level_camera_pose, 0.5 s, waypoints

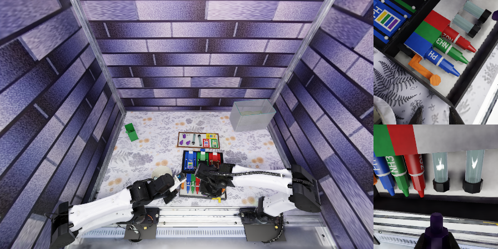R 94 805 228, -24 97 -4, 96 23 -17, 21. L -54 808 250, 50 79 34, 54 3 -84, 30. Camera 886, 0 76 65, 100 0 0
R523701307476597496596523483021 L486702313550579534554503416030

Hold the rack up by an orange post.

R523701307476597496596523483009 L491701314550572549570499429030
